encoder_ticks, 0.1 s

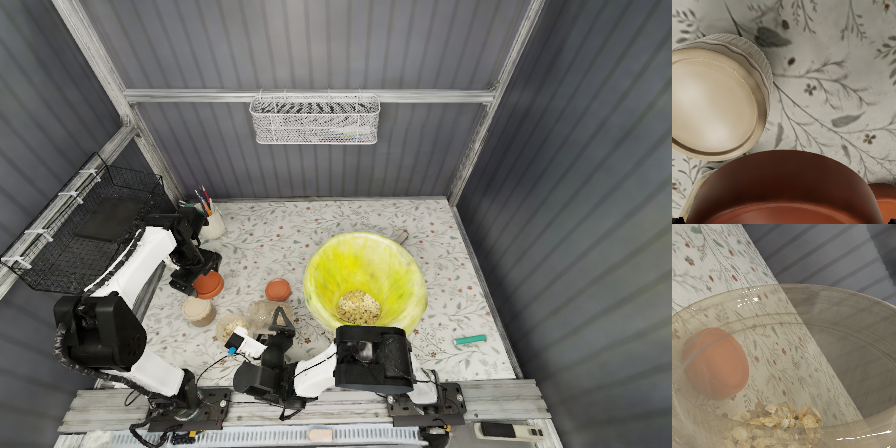R joints 88 117 56 32 78 -28, 178 95 124, 98 15 -11, 18 -53 83, 84. L joints -2 92 80 -78 0 -67, 283 297 153, -1 0 -100, 91 -42 -1, 84. Camera -130 -71 883, 65 -1 -76, -2 -100 0
3044,3379,2685,2412,2935,1724,84,2022,3090,2963,1162,2045,1284,84

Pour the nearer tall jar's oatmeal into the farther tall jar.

3043,3332,2757,2295,2936,1563,71,2022,3090,2963,1162,2045,1284,70
